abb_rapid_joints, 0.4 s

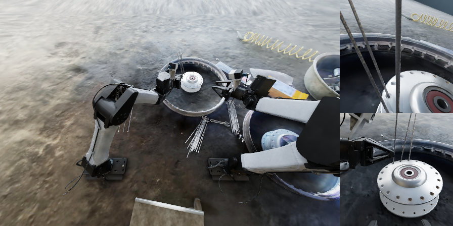R joints -16 98 45 21 -64 -28, 408 -266 143, 61 76 -23, 78 -63 -2, 39. L joints -36 141 87 46 5 -16, 530 -83 90, 76 -64 -13, -59 -76 28, 2. Camera 50 -9 562, 41 0 -91, 1 -100 0
T_ROB_R: MoveAbsJ [-15.9,98.1,45.3,21.4,-63.8,-27.7], vmax, fine, tool0;
T_ROB_R: g_MoveTo 39.4;
T_ROB_L: MoveAbsJ [-35.5,141.2,87.2,46.4,4.6,-16.2], vmax, fine, tool0;
T_ROB_L: g_MoveTo 2.3;

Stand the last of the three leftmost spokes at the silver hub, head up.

T_ROB_R: g_MoveTo 40.3;
T_ROB_L: MoveAbsJ [-35.7,141.9,87.3,48.4,5.6,-17.0], vmax, fine, tool0;
T_ROB_L: g_MoveTo 0.0;
